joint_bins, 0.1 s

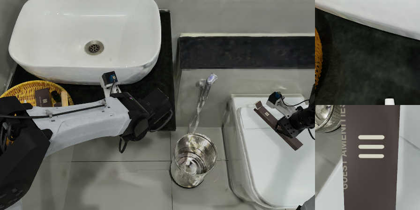R joints -26 130 67 -21 -13 -62, 360 -444 -104, 19 16 -97, 60 -80 -1, 28. L joints -48 114 72 -46 -53 -68, 343 138 71, 61 52 -59, 46 -85 -26, 31. Camera 0 -2 701, 49 -1 -87, 0 -100 1

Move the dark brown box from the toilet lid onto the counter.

131 122 126 124 128 129 68 129 124 126 127 130 130 85
